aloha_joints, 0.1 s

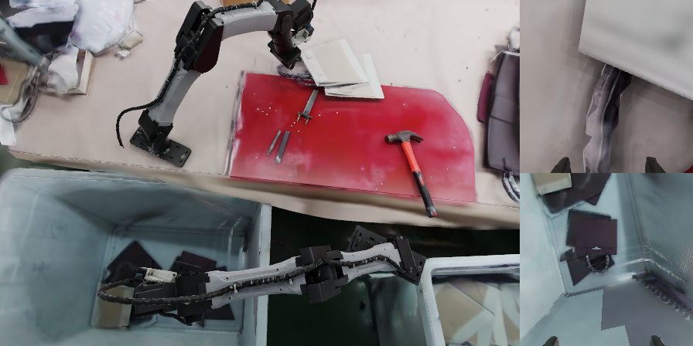R joints 126 149 142 -61 10 23, -318 108 30, -7 39 -92, 98 19 1, 55. L joints -27 137 117 -56 0 -1, 464 146 6, 21 -10 -97, -44 -90 0, 47. Camera -188 -77 826, 28 15 -95, 44 -90 -1
[-0.477, 2.396, 2.041, -0.976, -0.007, -0.025, 0.50, 2.195, 2.607, 2.475, -1.067, 0.171, 0.397, 0.59]

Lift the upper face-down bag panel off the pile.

[-0.467, 2.407, 2.027, -0.964, -0.009, -0.026, 0.49, 2.195, 2.607, 2.475, -1.067, 0.171, 0.397, 0.59]
